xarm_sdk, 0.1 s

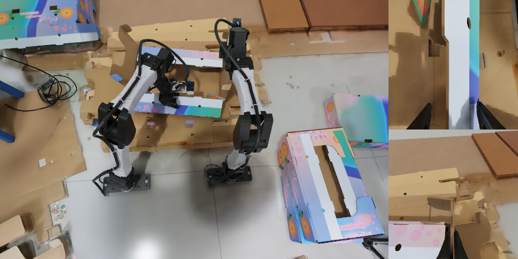R 503 -258 288, 85 -12 -52, -14 -99 1, 3. L 309 -16 177, -15 -40 -90, -98 14 11, 53. Camera -151 -29 1017, 36 -6 -93, -8 -100 3
right.set_servo_cartesian([502.5, -257.9, 287.9, 179.0, -58.6, -6.9])
right.set_gripper_position(26)
left.set_servo_cartesian([309.1, -15.9, 177.4, 173.3, -24.4, -95.3])
left.set_gripper_position(494)

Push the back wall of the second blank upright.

right.set_servo_cartesian([502.5, -257.6, 287.9, 178.7, -58.7, -6.7])
right.set_gripper_position(0)
left.set_servo_cartesian([301.7, -15.3, 184.3, 174.8, -24.3, -95.4])
left.set_gripper_position(379)
